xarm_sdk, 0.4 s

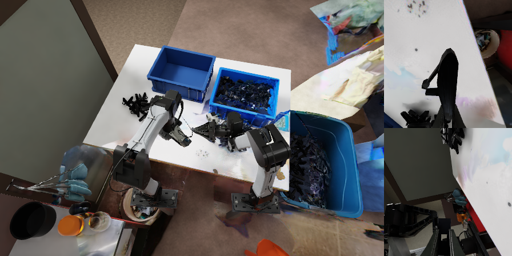R 299 50 108, 4 99 -12, -20 -11 -97, 13. L 252 166 140, 0 0 -100, -80 60 0, 10. Camera -133 43 959, 46 3 -89, 5 -100 -1
right.set_servo_cartesian([298.8, 49.9, 108.5, -97.0, 11.2, -3.8])
right.set_gripper_position(123)
left.set_servo_cartesian([251.6, 165.6, 139.9, 179.8, 0.2, -126.7])
left.set_gripper_position(91)

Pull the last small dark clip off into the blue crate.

right.set_servo_cartesian([332.4, 14.4, 163.2, -102.6, -2.2, -3.9])
right.set_gripper_position(0)
left.set_servo_cartesian([223.2, 211.1, 131.1, 178.9, 0.0, -111.5])
left.set_gripper_position(0)
